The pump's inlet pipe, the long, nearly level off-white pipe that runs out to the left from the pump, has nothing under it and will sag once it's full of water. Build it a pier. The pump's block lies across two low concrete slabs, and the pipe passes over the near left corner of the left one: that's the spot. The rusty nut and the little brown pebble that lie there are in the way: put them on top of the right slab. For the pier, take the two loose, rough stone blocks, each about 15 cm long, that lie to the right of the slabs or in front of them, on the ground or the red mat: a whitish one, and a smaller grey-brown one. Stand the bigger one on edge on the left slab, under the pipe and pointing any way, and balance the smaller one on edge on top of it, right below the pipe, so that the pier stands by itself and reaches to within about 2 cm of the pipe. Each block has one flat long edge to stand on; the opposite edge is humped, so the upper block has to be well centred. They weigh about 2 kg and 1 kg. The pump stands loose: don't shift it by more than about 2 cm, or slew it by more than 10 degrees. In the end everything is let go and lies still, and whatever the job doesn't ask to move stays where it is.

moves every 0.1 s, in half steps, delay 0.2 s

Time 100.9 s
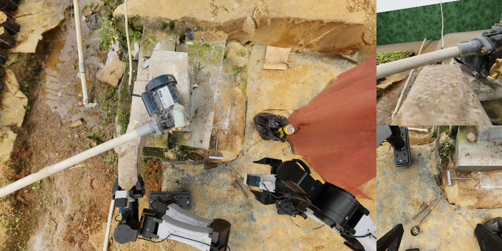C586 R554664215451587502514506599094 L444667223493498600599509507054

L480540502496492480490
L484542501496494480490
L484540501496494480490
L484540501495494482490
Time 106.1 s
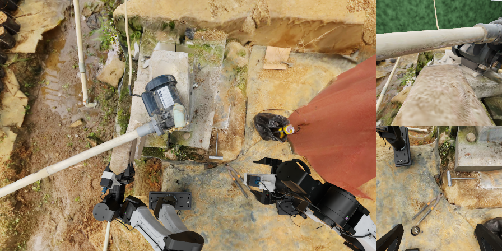C586 R554664215451587502514506599094 L434677233511502599599498489054

L498490502
L498490500
L498490500
L498490500
L500490502
L500490502
L500490502
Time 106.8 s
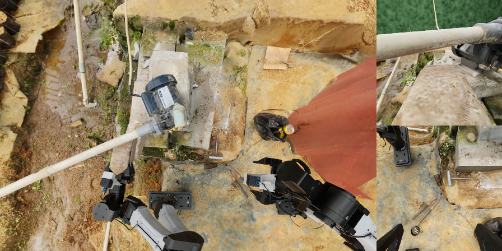C586 R554664215451587502514506599094 L434677233511502599599499489054

L498490500
L498490500
L500492500
L502494500
L502494500
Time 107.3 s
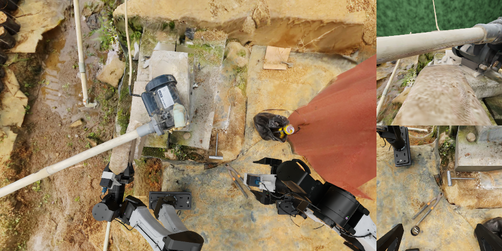C586 R554664215451587502514506599094 L434677234511502599599500489054

L500494500
L502494500
L500494500
L500494500
L500494500
L502494500
L502494500
L502494500
L500496500
L502496500
L502494500
L502496500
L502496500
L502496500
L500494500
L500496500
L502496500
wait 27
L500496506502498502490
L499494514502496504490
L501492518503496506490
L497492518503494508490
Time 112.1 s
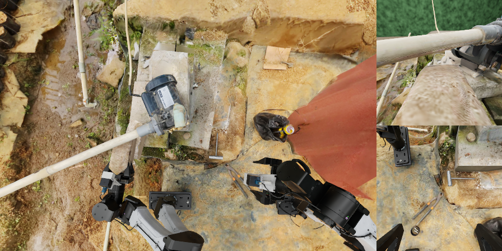C586 R554664215451587502514506599094 L435676234513501599599500487054

L494490520503492508490
L494488522505490508490
L496486526505490510490
L496482528507488513490
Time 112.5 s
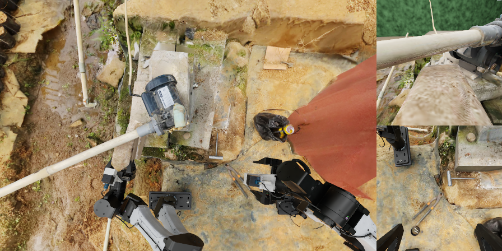C586 R554664215451587502514506599094 L437676237514501599599500486054

L498482530507488513490
L498478530509486513490
L498474530509486515490
L498472528511486515490
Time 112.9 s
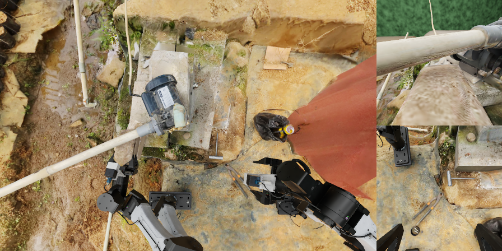C586 R554664215451587502514506599094 L439676243513502599599500487054

L496470524511486515490
L494468522513486515490
L493466517513486515490
L493464515515488515490
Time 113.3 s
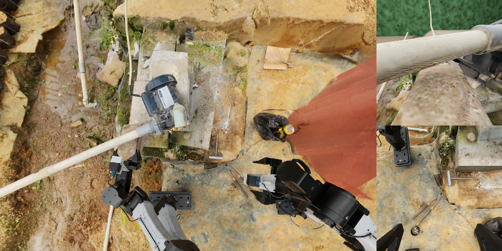C586 R554664215451587502514506599094 L442676247512502599599500488054

L493462511515488515490
L493460509515490517490
L494466505514492521490
L494470500512494525490
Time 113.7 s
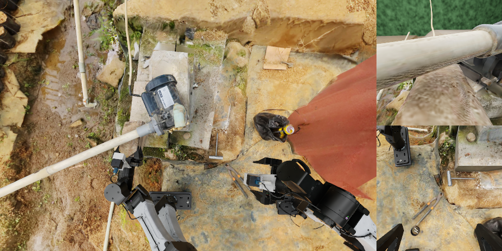C586 R554664215451587502514506599094 L443676249510502599599500490054

L492470497513496533490
L492470497513496539490
L492478499509496533490
L494488500506496523490
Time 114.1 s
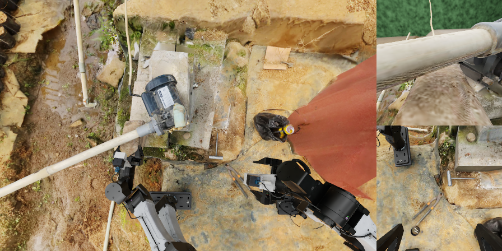C586 R554664215451587502514506599094 L443676250510503599599505490054

L494496500503496514490
L492504499501496508490
L492512499498494504490
L492522497494494502490
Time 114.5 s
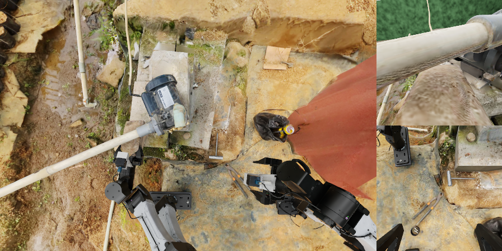C586 R554664215451587502514506599094 L443677250510504599599509490054

L492522497494494502490
L492530497492494497490
L494536498490496495490
L494542498489496493490
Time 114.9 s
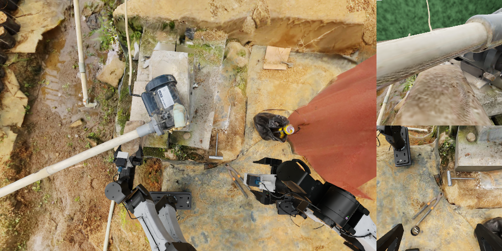C586 R554664215451587502514506599094 L443677250510504599599510490054

L492542495489494493490
L494542498489496493490
L494542498489496493490
L494542498489496493490
L494542498489496493490
L494542498489496493490
L494542498489496493490
L496540498489496491490
L498540498489496491490
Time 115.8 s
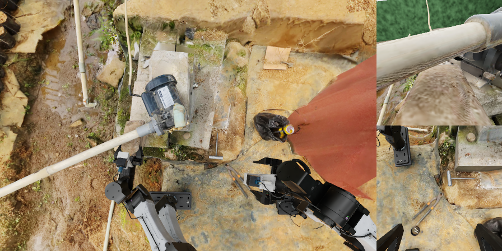C586 R554664215451587502514506599094 L443677250510504599599512489054

L496540498489496489490
L496540498489496489490
L496540498489496489490
L496540498489496489490
L496540498489496489490
L496540498489496489490
L496540498489496489490
L496540498489496489490
L496530498493496493490
L496522500494496496490
L496522500494496496490
L496522500494496496490
L494522498494496496490
L494522498494496496490
L494522498494496496490
L496522500494496496490
L496522500494496496490
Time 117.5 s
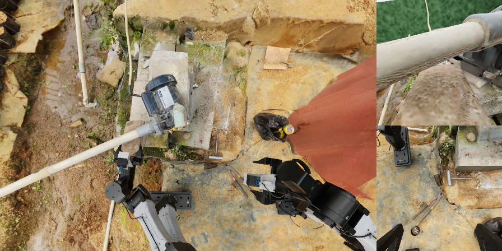C586 R554664215451587502514506599094 L443677250510504599599513489054

L496522500494496496490
L494522498494496496490
L494522498494496496490
L494522498495496494490
L496522500495496494490
L496522500495496494490
L498516500496498496490
L498512500
L498512500498498498526
L498512500498498498526
L498512500498498498523
L502512498
L502514498497502494500
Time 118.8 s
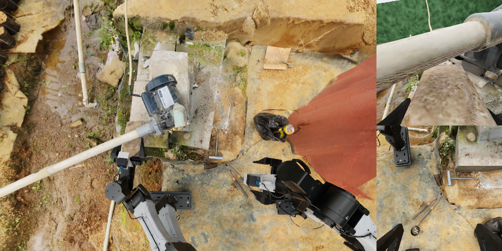C586 R554664215451587502514506599094 L443677250509504600599514490078

L502512498497502494500
L504512498497502494500
L506512498497502494500
L506512498497502494500
L504512498497502494500
L504512498497502494500
L504512498497502494500
L506512498497502494500
L504512498497502494500
L504512498497502494500
L504512498497502494500
L506512498497502494500
L504512498497502494500
L504512498497502494500
L504512498497502494516
L504512498497502494516
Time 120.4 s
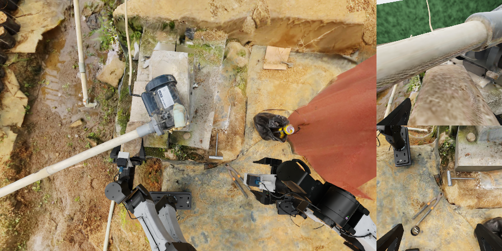C586 R554664215451587502514506599094 L443677250509504600598515491078

L504512498497502494509
L504512498497502494500
L504512498497502494500
L504512498497502494500
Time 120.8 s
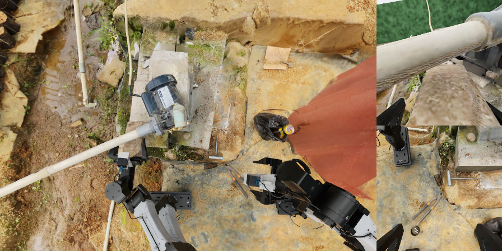C586 R554664215451587502514506599094 L443677250509504600599514491094

L504512498497502494500
L504512500497502494500
L504512500497502494500
L504512498497502494500
L502512498497500494500
L502510498497500494500
L504510498497502494500
L502510498498500494500
L502510498
L504508498
L502508498
L502506498
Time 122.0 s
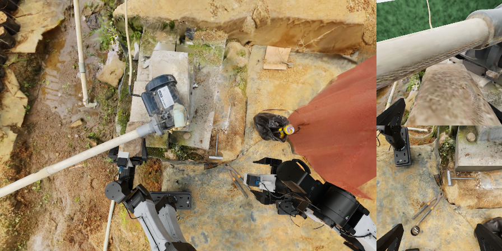C586 R554664215451587502514506599094 L443678250509505600599513491094

L502506498
L502506498
L502506498
L502506498
L502506498
L502506498
L502506498
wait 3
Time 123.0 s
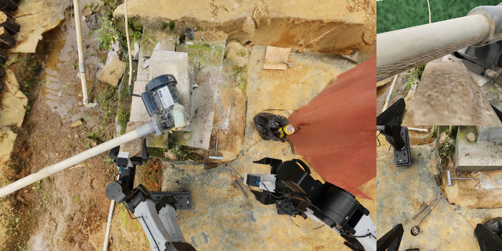C586 R554664215451587502514506599094 L443679250509505600599512491094

hold
L506506497496504498500
L513512493495506494500
L522514482493508493500
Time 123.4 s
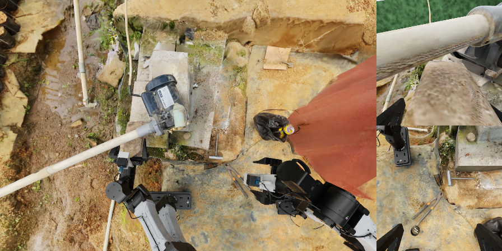C586 R554664215451587502514506599094 L443679250509505600599512491094

L525512470495510494500
L524506458496508496500
L518504451496506496500
L517506445494504496500
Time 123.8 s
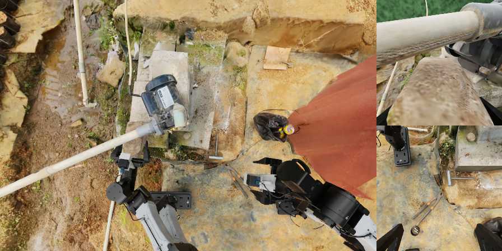C586 R554664215451587502514506599094 L445679246511506599599509488094

L515508443495504494500
L513512439495500492500
L511516437495496490500
L514514455495498492500
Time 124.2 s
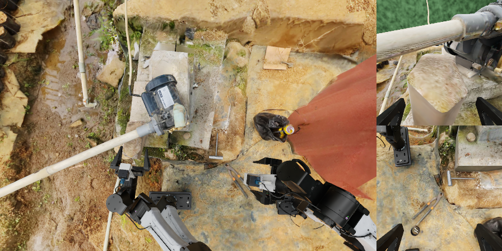C586 R554664215451587502514506599094 L445678239509506599599509491094

L513510461497498494500
L511508465497498494500
L503506462496492496500
L507508468498494496500
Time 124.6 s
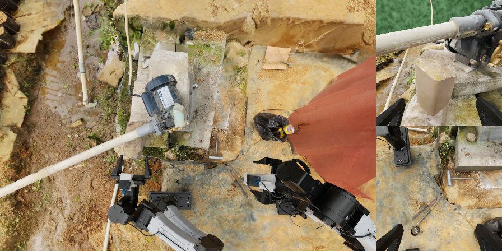C586 R554664215451587502514506599094 L445678230503506600600509497094

L508502477498496498500
L505502482500498500500
L499502484498496500500
L501498486
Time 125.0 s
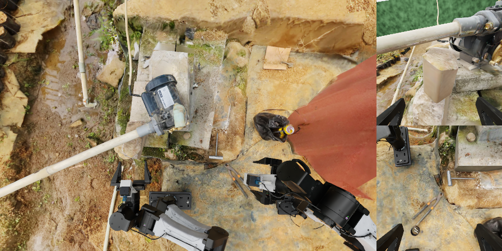C586 R554664215451587502514506599094 L444677226497506600600510502094

L499494490500496504500
L496488496502496506500
L498486498501498508500
L498488498502498506500
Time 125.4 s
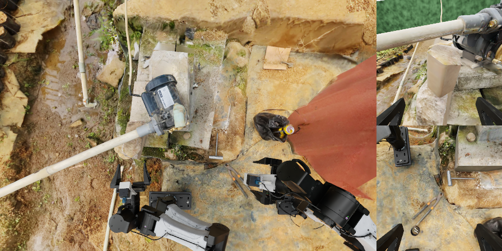C586 R554664215451587502514506599094 L443678224494506600599510505094

L498490498
L498490498
L498492498
L498492498
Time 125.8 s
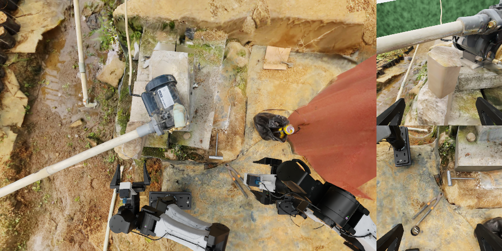C586 R554664215451587502514506599094 L443677224494505600599512505094

L498492498
L498492498
L498492498
L498492498
L498494498
L500494498
L500494498
L500494500
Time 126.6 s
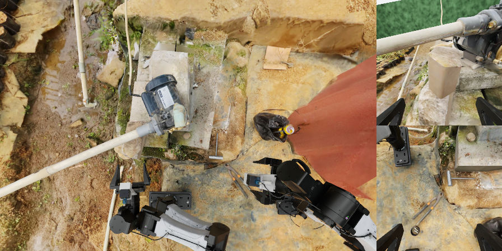C586 R554664215451587502514506599094 L443677224494505600599512506094

L500496500
L500496500
L500496500
L500496500
L500496500
L500496500
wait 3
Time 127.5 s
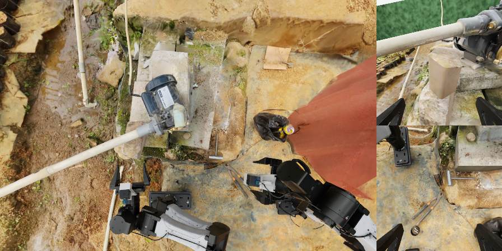C586 R554664215451587502514506599094 L443676224493505600599513506094

hold
hold
hold
hold
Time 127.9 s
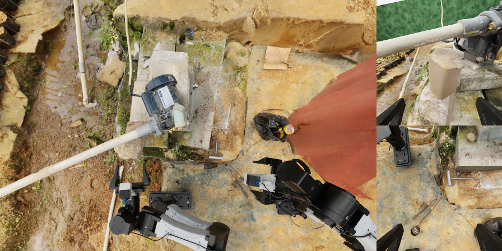C586 R554664215451587502514506599094 L443676224493505600599513506094

hold
hold
hold
hold
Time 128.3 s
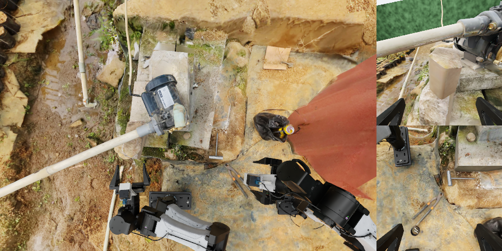C586 R554664215451587502514506599094 L443676224493505600599513506094

hold
hold
hold
hold
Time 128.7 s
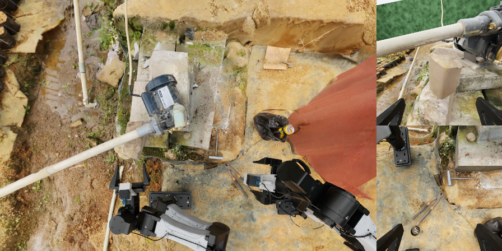C586 R554664215451587502514506599094 L443676224493505600599513506094

hold
hold
hold
hold
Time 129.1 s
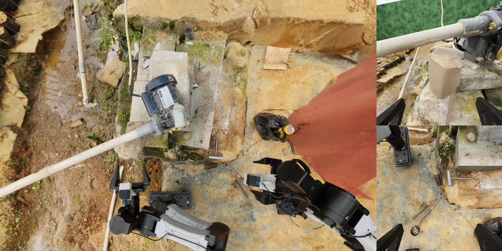C586 R554664215451587502514506599094 L443676224493505600599513506094

done
